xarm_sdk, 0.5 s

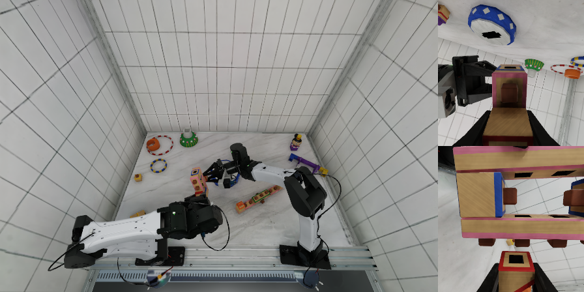R 279 118 196, -32 94 -15, 37 27 89, 31. L 174 133 234, 83 -9 -55, -7 96 -26, 31. Camera -129 61 893, 65 0 -76, 0 -100 0
right.set_servo_cartesian([279.3, 117.7, 196.1, 99.6, -25.7, -165.3])
right.set_gripper_position(285)
left.set_servo_cartesian([174.1, 133.2, 233.8, -154.7, 52.5, -155.1])
left.set_gripper_position(287)

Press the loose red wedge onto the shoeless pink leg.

right.set_servo_cartesian([271.7, 118.2, 205.4, 98.4, -25.7, -164.3])
right.set_gripper_position(0)
left.set_servo_cartesian([174.1, 133.2, 233.8, -154.6, 52.4, -155.0])
left.set_gripper_position(0)
